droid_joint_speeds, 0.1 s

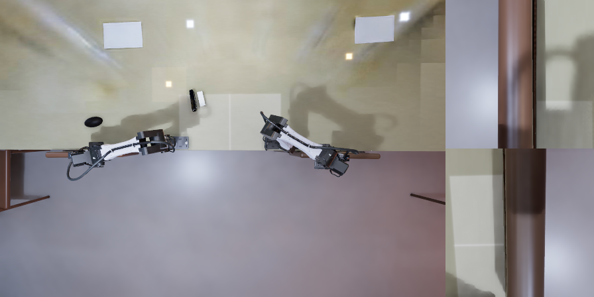R joints -120 54 55 -77 -9 -28, -61 -467 164, 2 -30 -96, -100 1 -2, 74. L joints 103 80 68 -49 6 11, -58 647 176, 0 49 -87, 100 1 0, 75. Camera 6 0 1468, -3 1 -100, 0 -100 -1

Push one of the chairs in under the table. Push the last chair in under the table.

[-0.02, 0.00, 0.02, 0.00, 0.00, -0.02, 0.18, 0.00, 0.00, 0.00, 0.00, 0.00, 0.00, 0.18]
